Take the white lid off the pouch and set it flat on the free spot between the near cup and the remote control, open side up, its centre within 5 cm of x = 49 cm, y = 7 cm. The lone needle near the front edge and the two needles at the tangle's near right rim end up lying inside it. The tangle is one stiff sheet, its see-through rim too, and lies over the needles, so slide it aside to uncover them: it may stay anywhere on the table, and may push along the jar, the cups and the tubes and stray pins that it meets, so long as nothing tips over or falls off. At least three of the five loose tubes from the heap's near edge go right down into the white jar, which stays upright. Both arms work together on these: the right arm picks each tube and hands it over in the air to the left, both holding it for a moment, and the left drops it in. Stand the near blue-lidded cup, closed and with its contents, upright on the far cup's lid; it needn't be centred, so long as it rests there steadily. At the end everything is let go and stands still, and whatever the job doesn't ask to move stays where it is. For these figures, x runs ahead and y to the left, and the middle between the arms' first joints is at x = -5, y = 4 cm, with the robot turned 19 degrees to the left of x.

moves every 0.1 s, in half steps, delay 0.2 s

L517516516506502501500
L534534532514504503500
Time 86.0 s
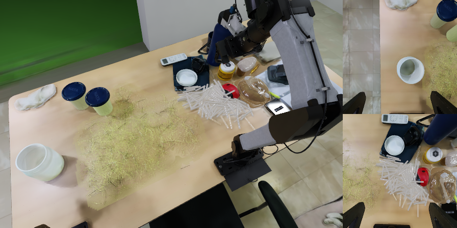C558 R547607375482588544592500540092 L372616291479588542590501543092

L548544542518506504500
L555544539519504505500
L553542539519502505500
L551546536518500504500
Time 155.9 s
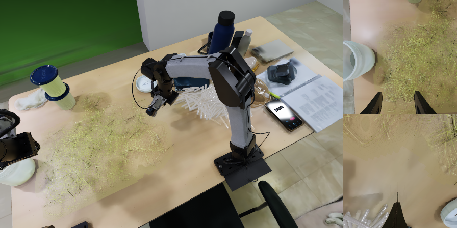C558 R491672370490599507417487555001 L392642298481590538591502541046

R448478601513510513500
R448478599511510513500
R453480598511510513500
R455480596511510513500
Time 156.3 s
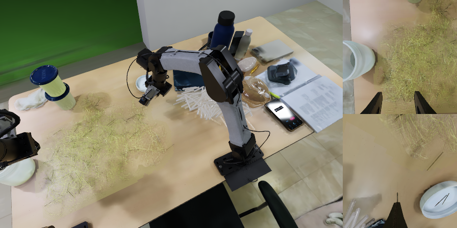C558 R483672381485598512420481557001 L392642298481590538591502541046

R460482593509512512500
R464482586509510512500
R474484570508510510500
R481494557506508508500
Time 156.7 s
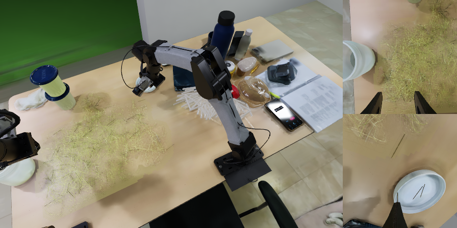C558 R474671396480596518424473559001 L392642298481590538591502541046

R484500550504508507500
R487506546504508507500
R495502540503508505500
R499500533503508505500
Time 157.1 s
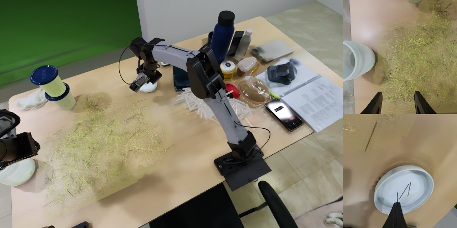C558 R470673402478595521425470559001 L392642298481590538591502541046

R498498528504506507500
R500500527504506507500
R503508523503506505500
R509514516500506502500
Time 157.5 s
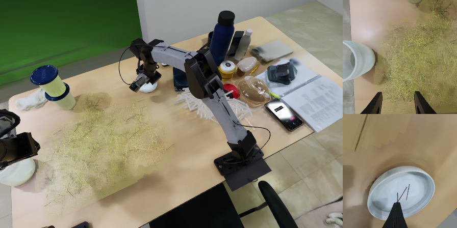C558 R469675404477595522426469559001 L392642298481590538591502541046

R508514518500506502500
R508510518500506502500
R508508518500506502500
R509506516500506502500
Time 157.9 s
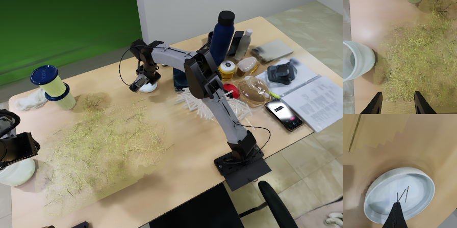C558 R469677404477595522426468559001 L392642298481590538591502541046

R509506516500506502500
R507506514500506502500
R504502509
hold
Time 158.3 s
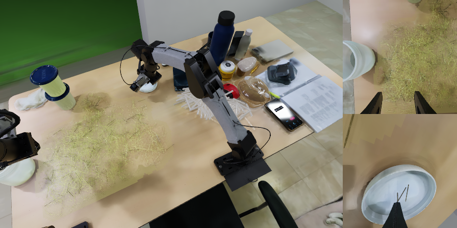C558 R470677405477595523427468560001 L392642298481590538591502541046

hold
R496498499
R496498499
hold
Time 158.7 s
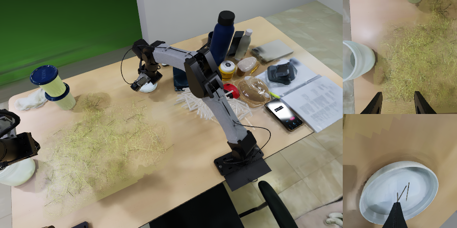C558 R470678406477595523428468561001 L392642298481590538591502541046

hold
hold
R498498500500500500524
R498498500500500500524
R498498500500500500515
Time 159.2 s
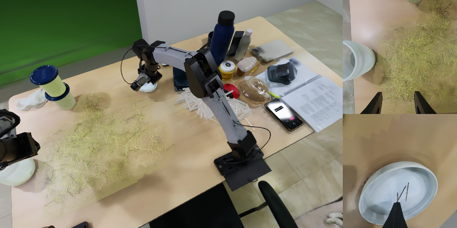C558 R470678406476594523428467561005 L392642298481590538591502541046

hold
hold
hold
R500468500
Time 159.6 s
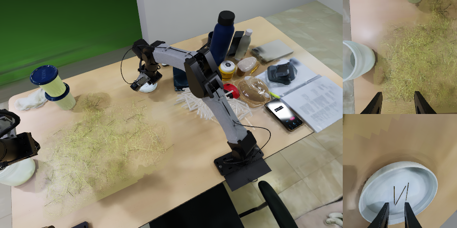C558 R470678406476594523428467561023 L392642298481590538591502541046

R500438500
R512420494501508504500
R522420487503516507500
R547436466499526506500
R562436453498532508500
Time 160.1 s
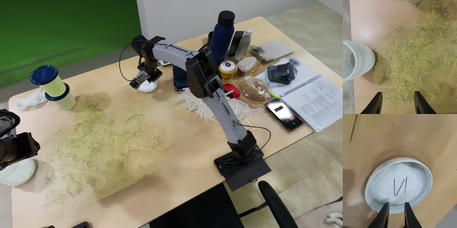C558 R471673405478595521429470563023 L392642298481590538591502541046

R569442452500538510500
R572450455500542510500
R576460454498544510500
R576464454498544508500
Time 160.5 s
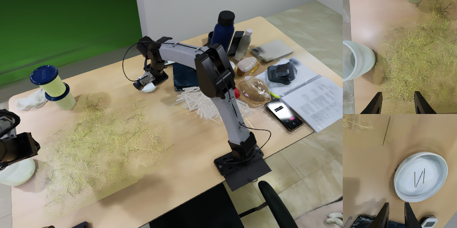C558 R479669398480596520437472572023 L392642298481590538591502541046

R576466454498544508500
R574466456500544508500
R576468456500544508500
R576468456500544508500
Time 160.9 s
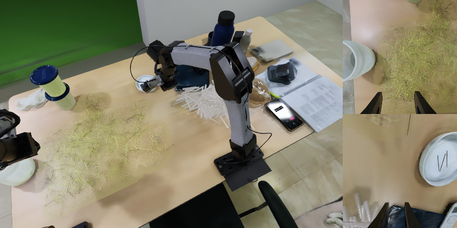C558 R491667387482596519456475586023 L392642298481590538591502541046

R576470454500544508500
R576472456500544508500
R576476454499544506500
R576478454499544506500
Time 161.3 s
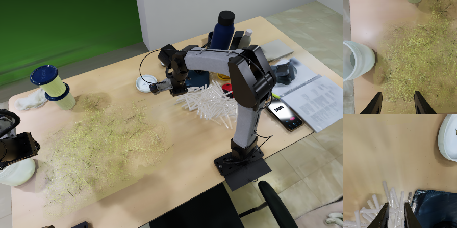C558 R503665379484597519476477594023 L392642298481590538591502541046

R576482454499544506500
R579484451497544505500
R583486452497544505500
R583490452495544505500
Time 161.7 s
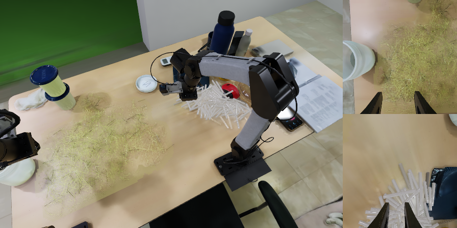C558 R514663371485597520497479598023 L392642298481590538591502541046

R583492453495544505500
R581494453495542505500
R582496455495542505500
R582498455497542505500
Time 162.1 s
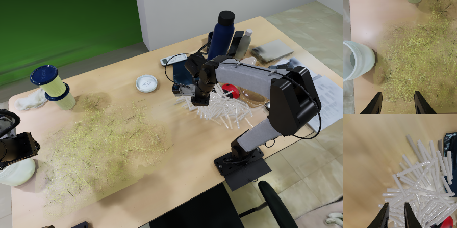C558 R526662364488597520519483597023 L392642298481590538591502541046

R581502459497540505500
R583504460495540505500
R582506464495538505500
R582506464495536505500
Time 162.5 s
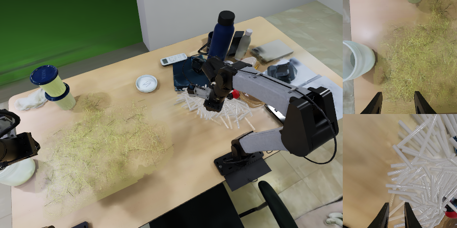C558 R540662358491598519542486590023 L392642298481590538591502541046

R581508468495534505500
R579510469497532505500
R579512471497528503500
R579512471497526503500
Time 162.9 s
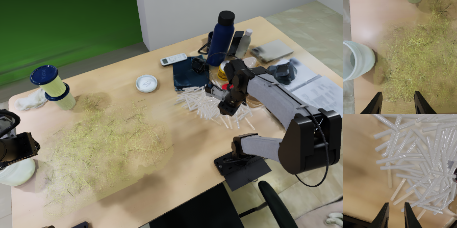C558 R555662354493598518564490576023 L392642298481590538591502541046

R578514473495524503500
R576514473495522503500
R574514472495520503500
R573516470495520503500
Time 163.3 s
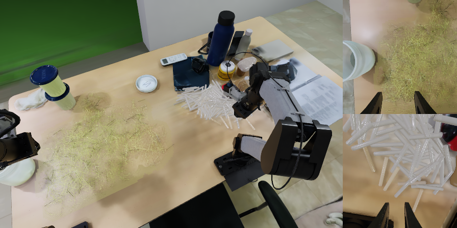C558 R570663352496598517580493559023 L392642298481590538591502541046

R542514477495508503500
R537514480498506501500
R537514484498508501500
R540516485498510501500
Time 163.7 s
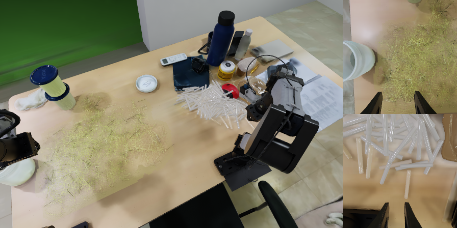C558 R581665349497599514589496546023 L392642298481590538591502541046

R528512492500504500500
R517516496
R509518498505498497500
R503524495
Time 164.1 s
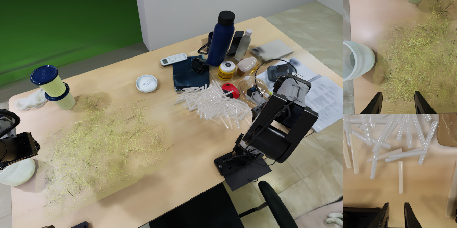C558 R587668347496599512592499539023 L392642298481590538591502541046

R500524490
R500522492500498500500
R500522492
R500522492
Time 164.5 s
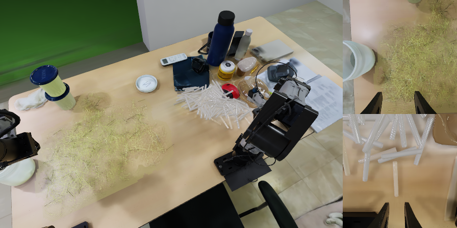C558 R589670347497599513593498538023 L392642298481590538591502541046

R500520492500498500500
R497514493
R497510493
R497506493
